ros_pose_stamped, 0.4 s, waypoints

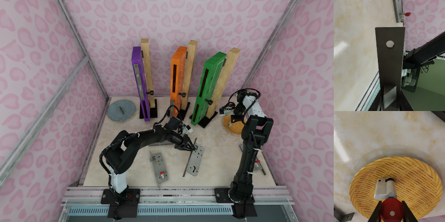R 455 -416 67, 1 -1 -100, 97 -25 1, 26. L 211 -88 137, -36 -83 -43, -17 -40 90, 20. Camera -111 59 883, 63 0 -78, -1 -100 0
right_pose: {position: {x: 0.4548, y: -0.4156, z: 0.0671}, orientation: {x: 0.790, y: 0.613, z: 0.002, w: 0.006}}
right_gripper: {position: 0.0257}
left_pose: {position: {x: 0.2113, y: -0.0878, z: 0.1371}, orientation: {x: 0.830, y: -0.168, z: -0.109, w: 0.521}}
left_gripper: {position: 0.0199}

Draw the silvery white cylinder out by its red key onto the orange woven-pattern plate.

right_pose: {position: {x: 0.4527, y: -0.4143, z: 0.0691}, orientation: {x: 0.790, y: 0.613, z: 0.003, w: 0.004}}
right_gripper: {position: 0.0000}
left_pose: {position: {x: 0.2113, y: -0.0878, z: 0.1371}, orientation: {x: 0.829, y: -0.169, z: -0.109, w: 0.522}}
left_gripper: {position: 0.0000}
